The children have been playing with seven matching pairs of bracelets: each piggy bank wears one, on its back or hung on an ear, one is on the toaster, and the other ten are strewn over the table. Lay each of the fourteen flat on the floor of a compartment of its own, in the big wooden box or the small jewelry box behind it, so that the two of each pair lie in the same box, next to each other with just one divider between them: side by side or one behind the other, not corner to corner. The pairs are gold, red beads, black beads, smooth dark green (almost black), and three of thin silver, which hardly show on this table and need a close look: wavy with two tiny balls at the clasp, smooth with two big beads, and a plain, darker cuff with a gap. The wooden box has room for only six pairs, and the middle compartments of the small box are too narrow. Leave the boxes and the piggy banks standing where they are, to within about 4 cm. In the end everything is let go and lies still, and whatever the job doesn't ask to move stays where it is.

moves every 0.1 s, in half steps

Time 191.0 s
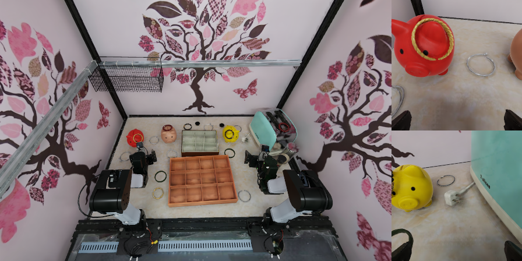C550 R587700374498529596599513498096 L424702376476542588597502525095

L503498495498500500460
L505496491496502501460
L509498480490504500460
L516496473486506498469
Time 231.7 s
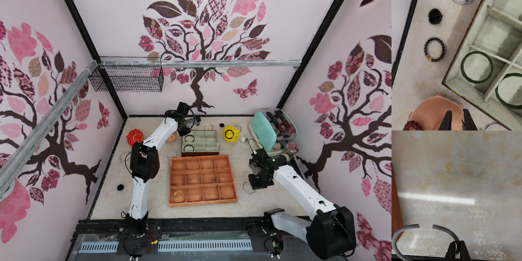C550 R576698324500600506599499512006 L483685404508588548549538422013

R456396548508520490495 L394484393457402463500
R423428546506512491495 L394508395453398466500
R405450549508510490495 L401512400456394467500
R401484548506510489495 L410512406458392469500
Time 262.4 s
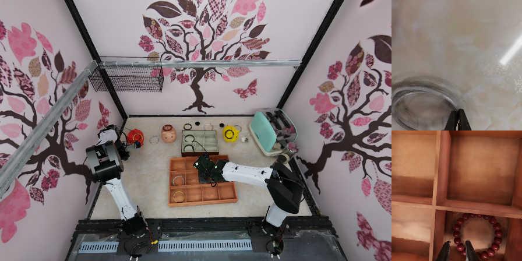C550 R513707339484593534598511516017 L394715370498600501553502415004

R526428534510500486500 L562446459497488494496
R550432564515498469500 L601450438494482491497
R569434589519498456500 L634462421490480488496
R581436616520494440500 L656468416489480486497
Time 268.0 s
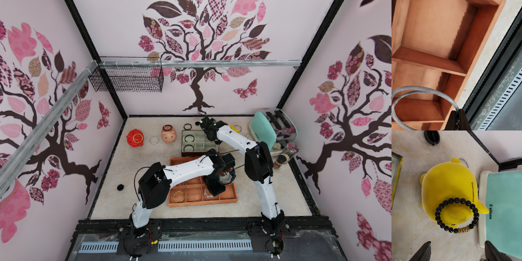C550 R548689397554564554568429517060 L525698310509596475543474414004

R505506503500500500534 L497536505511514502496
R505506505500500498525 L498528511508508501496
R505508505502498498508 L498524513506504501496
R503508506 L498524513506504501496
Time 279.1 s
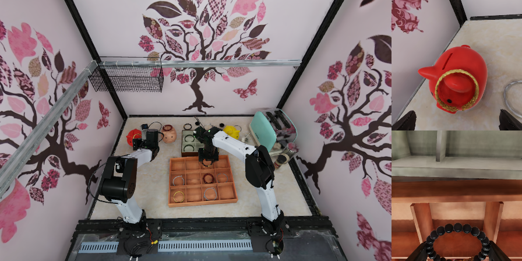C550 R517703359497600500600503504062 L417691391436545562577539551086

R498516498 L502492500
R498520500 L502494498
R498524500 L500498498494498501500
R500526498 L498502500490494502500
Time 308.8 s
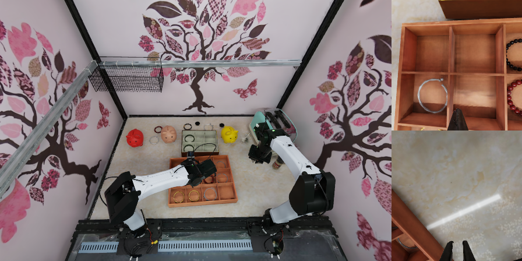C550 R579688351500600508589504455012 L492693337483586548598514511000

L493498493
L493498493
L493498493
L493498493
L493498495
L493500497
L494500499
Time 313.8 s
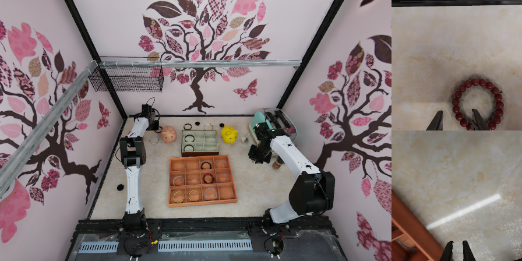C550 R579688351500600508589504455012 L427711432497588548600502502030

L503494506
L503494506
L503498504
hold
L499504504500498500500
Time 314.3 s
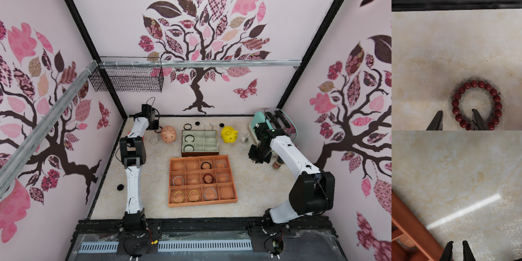C550 R579688351500600508589504455012 L427710432498587548600502501030

L499508504
L497514507496494503500
L495518507494494503500
L494516503494494503500
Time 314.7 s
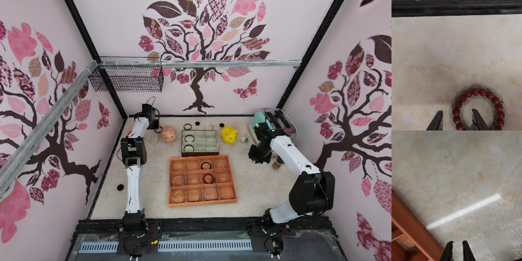C550 R579688351500600508589504455012 L427712435497587549600503501030

L497520492494494501500
L500522488494494501500
L500522490494494501500
L500524490494496501500
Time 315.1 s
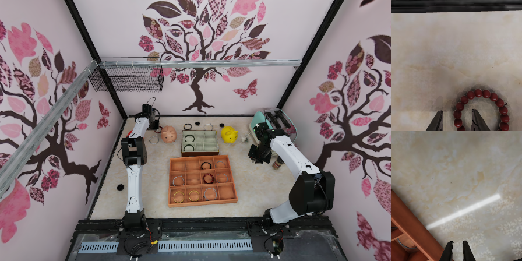C550 R579688351500600508589504455012 L427713435496587548600503502030

L501526492496496501500
L503528491
L502530487494496501500
L502528486492496501500
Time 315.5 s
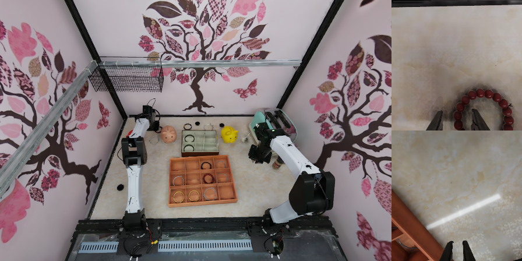C550 R579688351500600508589504455012 L427715434496588548600503502030

L502526486492496499500
L503530483490496500500
L503534481488496500500
L502536479488496500500
L504536475486496500500
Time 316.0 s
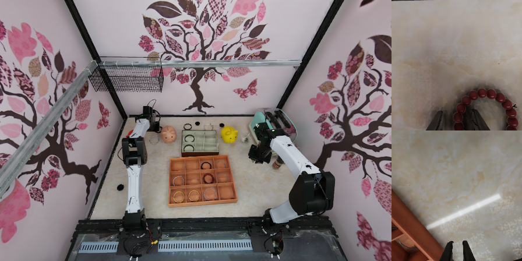C550 R579688351500600508589504455012 L427717434496588547600503502030

L504536475486496500500
L500500500500500500500
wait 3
L500516490494500501470
L501530482490500500470
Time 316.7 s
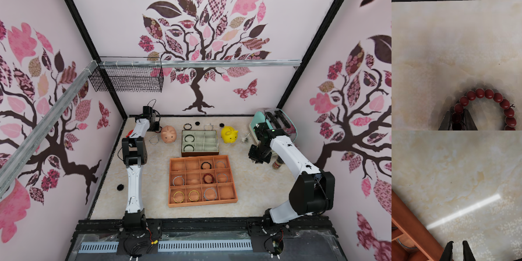C550 R579688351500600508589504455012 L427717434496588547600504502012

L501530482490500500487
L503530481490500500490
L503498491498500500490
L501468504506500501490
L501436508510500500490
L500406510516500501490
L502358510525500502490
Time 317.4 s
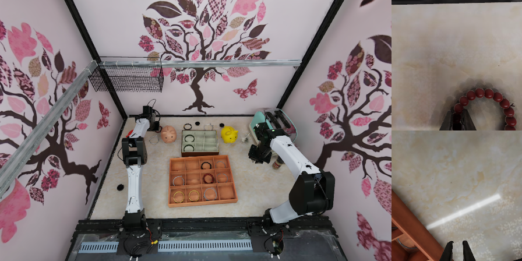C550 R579688351500600508589504455012 L426715435496588548600504502011

L502312510531500503490
L510278488531506505490
L518270466527512505490
L534294429516520507490
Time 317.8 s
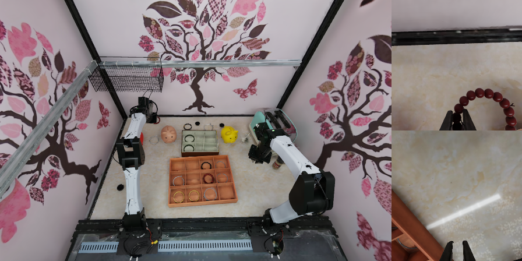C550 R579688351500600508589504455012 L427689434495580560600506501011

L547328398504528509490
L562376369490534510490
L578410354482540511490
L592442344475546510490
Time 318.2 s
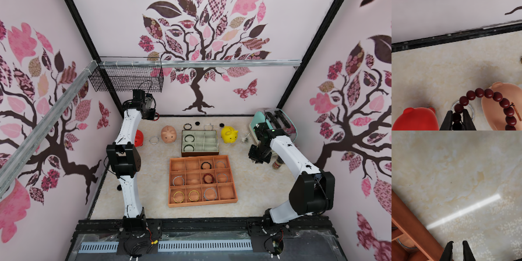C550 R579688351500600508589504455012 L433668418499580559599511487011

L595456339475550510490
L597472337477552510490
L599482336479554510490
L604496340483556507490
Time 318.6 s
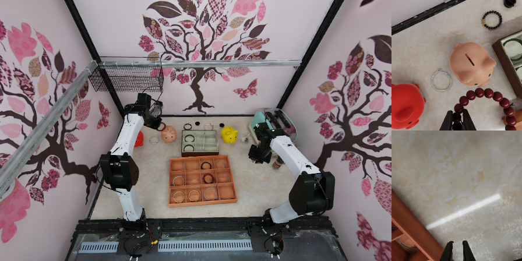C550 R579688351500600508589504455012 L448665395508587549591513462011

L607504345485558507490
L610518353489560506490
L611524360493562505490
L615534370496564503490
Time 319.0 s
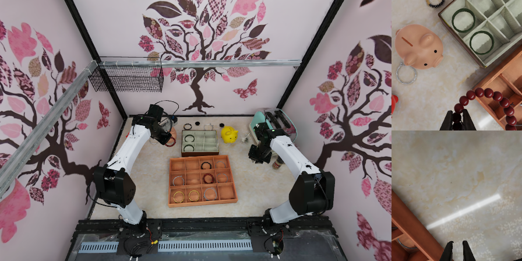C550 R579688351500600508589504455012 L465670373518591538575513435011

L615538382500564502490
L614542397506562499490
L612544407508560497490
L601546419509554494490
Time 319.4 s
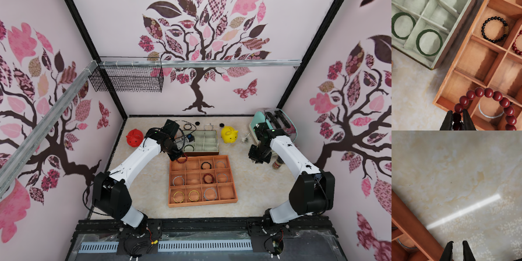C550 R579688351500600508589504455012 L482680356526592529550512414011

L593544431509550494490
L581544443509542492490
L573542451509538492490
L556542460507528493490
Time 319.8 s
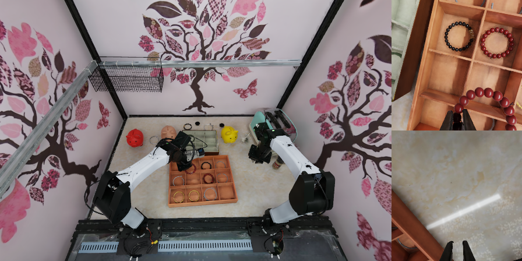C550 R579688351500600508589504455012 L494689347532592524530514406011

L545542466505524493490
L530540472501516496490
L520540476498512498490
L512534478496508499490
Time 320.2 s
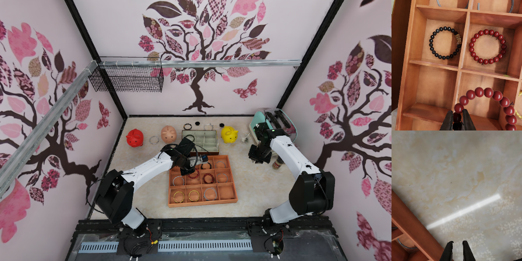C550 R579688351500600508589504455012 L498695345534591523524515404011

L506528477494506501490
L504516479494506501490
L505510481496506499490
L503508481496506499490
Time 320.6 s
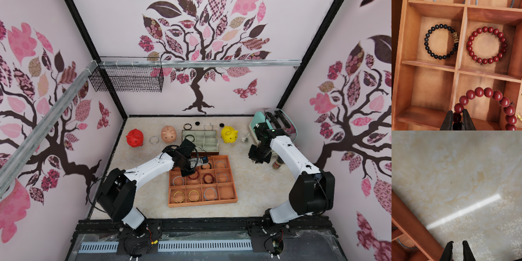C550 R579688351500600508589504455012 L498697344534591522523515404011

L503506481496504499490
L502506479496504499490
L502506479496504499490
L502506479496504499490
L502506479496504499490
L500506480496504499490
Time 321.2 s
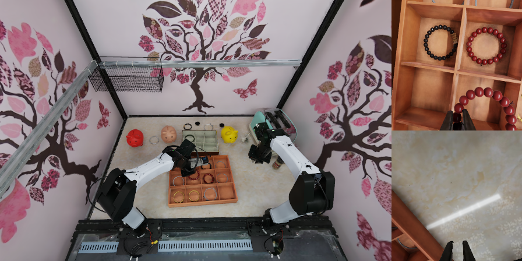C550 R579688351500600508589504455012 L498698344534591522522514404011

L501504482
L502500486
L502500486
L502498487
L502498487
L502498487
L502498487
L502498487
L502498487
L502498487
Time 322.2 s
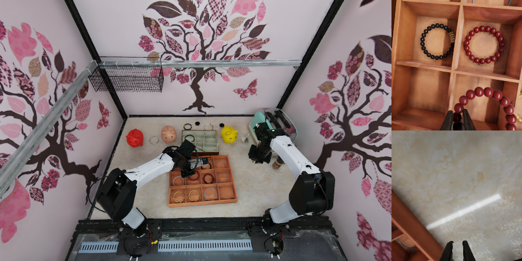C550 R579688351500600508589504455012 L498699343534592521522514403011

L502498487
L501494492
L501492496
L500492498
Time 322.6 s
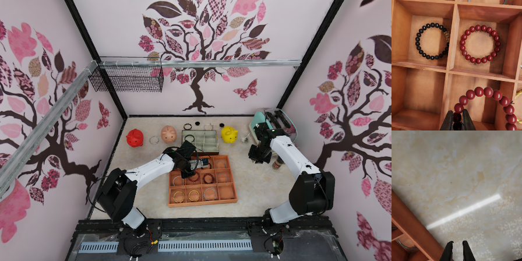C550 R579688351500600508589504455012 L498699342534592519521513403011

L500492498
L500492498
L502500502506502499490
L505510505512502500490
L503518506510502500490
L502522510510500500490
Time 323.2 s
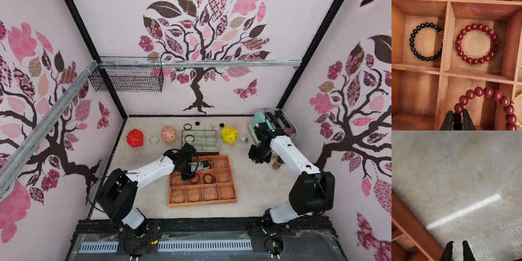C550 R579688351500600508589504455012 L499702341535591520519514403011

L500520514508498501490
L501522516508498501490
L498524514506498501490
L498530513
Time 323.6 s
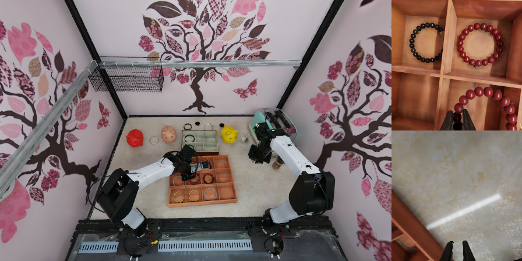C550 R579688351500600508589504455012 L499704341537590522520516403011

L498536511
L498538511
L496536511
L498532511
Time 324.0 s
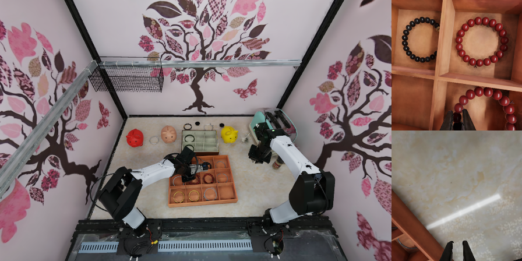C550 R579688351500600508589504455012 L499708341537590523520516403011

L498528511
L496528511
L495528509
L495530509
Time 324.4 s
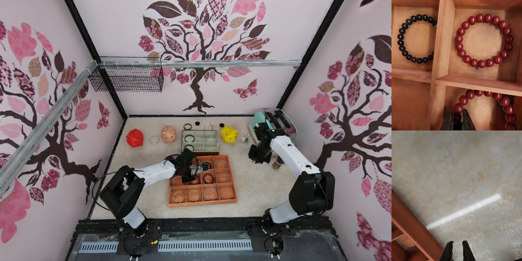C550 R579688351500600508589504455012 L499711342537590523520517403011

L495524509
L495518509
L495512509
L493512507
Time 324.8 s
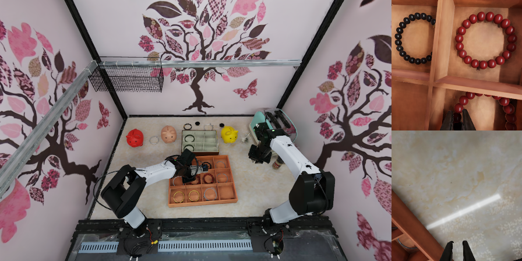C550 R579688351500600508589504455012 L499712342537590523520517403011

L493512507
L493512507
L493512507
L493512507
L493512507
L493512505
L495508505
L496504503
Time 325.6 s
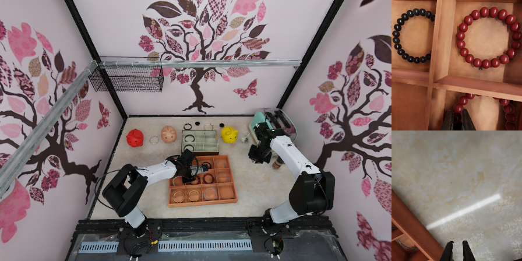C550 R579688351500600508589504455012 L499713343536590523520517403011

hold
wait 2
L498502500500500502514
L498502500500500502506
L498502498498500502505
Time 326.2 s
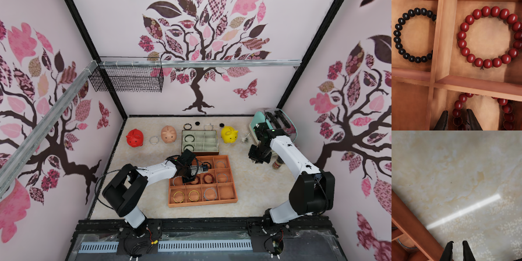C550 R579688351500600508589504455012 L499713343535590524520518404019

hold
hold
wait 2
L497492496
L495482495
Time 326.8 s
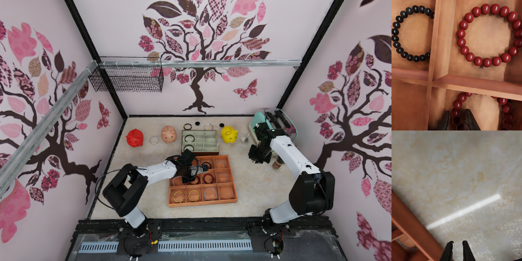C550 R579688351500600508589504455012 L498714342534591523520517403017

L495464497
L498444498500500500500
L505422505
L508412509505500495500
